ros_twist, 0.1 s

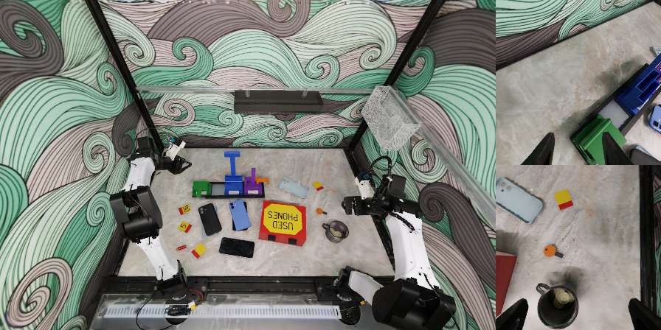R 266 -367 190, 52 2 -85, 6 -100 1, 93. L 473 338 188, 56 -56 -61, -62 -77 15, 47. Camera -120 60 894, 64 0 -77, 0 -100 1

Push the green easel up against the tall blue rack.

right_twist: {linear: {x: 0.000, y: 0.000, z: 0.000}, angular: {x: 0.00, y: 0.00, z: 0.00}}
right_gripper: {position: 0.093}
left_twist: {linear: {x: -0.028, y: 0.073, z: -0.145}, angular: {x: -0.17, y: -0.81, z: -0.41}}
left_gripper: {position: 0.025}
